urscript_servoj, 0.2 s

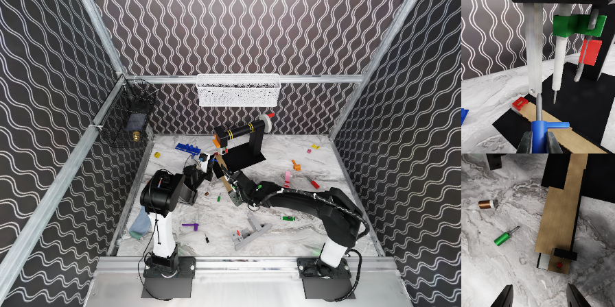R joints 55 103 69 -22 13 12, 289 43 103, 49 33 -81, 61 -79 6, 46. L joints -11 115 38 67 15 3, 460 167 98, 88 -44 -18, -45 -89 0, 13. Camera -125 62 900, 63 0 -78, 0 -100 0
servoj([0.9596, 1.8008, 1.2117, -0.3865, 0.2211, 0.2087]) # right
rq_move(128) # right
servoj([-0.2000, 2.0089, 0.6650, 1.1627, 0.2642, 0.0461]) # left
rq_move(219) # left

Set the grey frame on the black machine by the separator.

servoj([0.9239, 1.7716, 1.3188, -0.8015, 0.2294, 0.3124]) # right
rq_move(255) # left
